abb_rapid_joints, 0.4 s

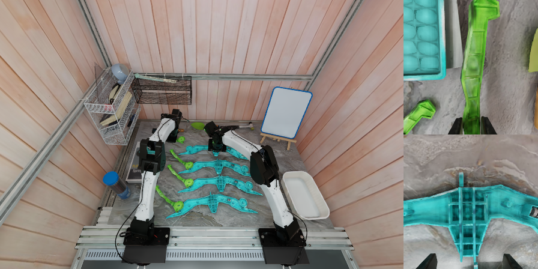R joints 35 137 119 -56 15 38, 459 -32 66, 36 -5 -93, -9 -100 1, 58. L joints -10 142 129 -66 -17 -96, 527 262 64, 23 25 -94, 97 -7 22, 17. Camera -128 67 886, 65 -1 -76, 0 -100 1
T_ROB_R: MoveAbsJ [35.2,136.8,119.5,-56.1,14.7,38.2], vmax, fine, tool0;
T_ROB_R: g_MoveTo 57.6;
T_ROB_L: MoveAbsJ [-9.8,141.9,129.0,-65.7,-16.5,-95.8], vmax, fine, tool0;
T_ROB_L: g_MoveTo 16.7;

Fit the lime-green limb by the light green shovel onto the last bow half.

T_ROB_R: g_MoveTo 57.8;
T_ROB_L: MoveAbsJ [-11.0,129.5,113.2,-55.2,-8.6,-74.7], vmax, fine, tool0;
T_ROB_L: g_MoveTo 0.0;
